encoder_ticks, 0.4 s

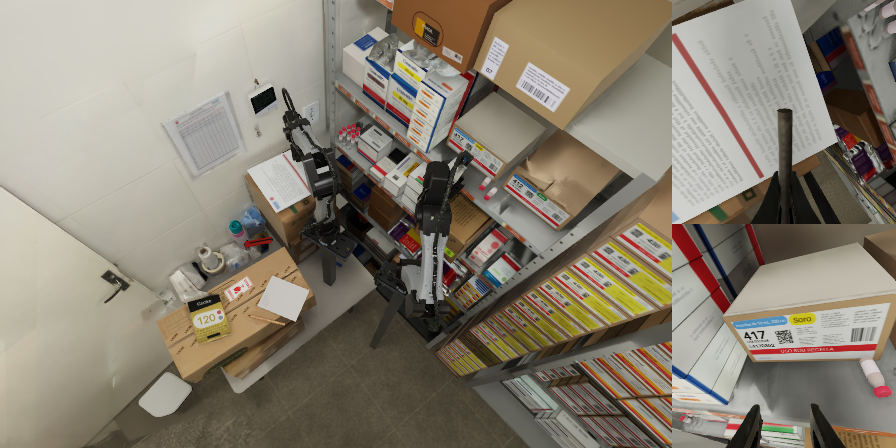R joints 30 47 77 -49 30 24, 242 -121 443, 96 -2 -29, -9 -97 -23, 36. L joints 54 88 64 -57 13 9, 206 385 139, 28 1 -96, 66 -73 19, 7. Camera -493 -194 1407, 37 24 -90, 55 -84 0
2387,2588,2923,1488,2388,2323,36,2661,3045,2782,1402,2195,2154,7

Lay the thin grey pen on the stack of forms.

2200,2635,2991,1347,2239,2212,36,2686,3128,2724,1580,2109,2204,0
